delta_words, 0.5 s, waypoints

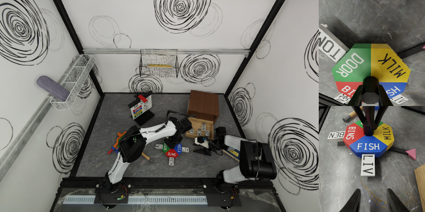R 240 842 347, -82 56 10, 11 -2 99, 39. L 89 825 357, 0 100 0, 78 0 62, 26. Camera 894, 1 77 64, 100 -1 0

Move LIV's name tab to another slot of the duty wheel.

R left 29 down 9 near 1 cw 1 tipleft 3 open 22 L right 2 down 1 near 1 ccw 1 close 7
